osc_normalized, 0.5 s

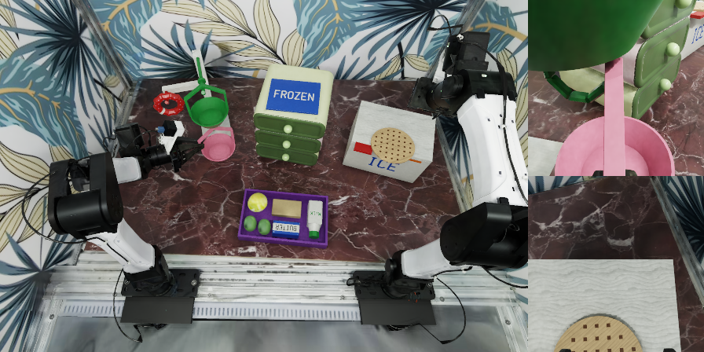R 388 -369 287, 61 -19 -77, -30 -95 -1, 50. L 362 223 136, 43 -88 -20, -90 -43 -1, 10. Camera -127 11 844, 48 3 -88, 1 -100 -2

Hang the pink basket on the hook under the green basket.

[0.000, 0.000, 0.000, 0.000, 0.000, 0.000, -0.13, 0.116, 0.036, -0.120, -0.003, -0.011, -0.011, 1.00]
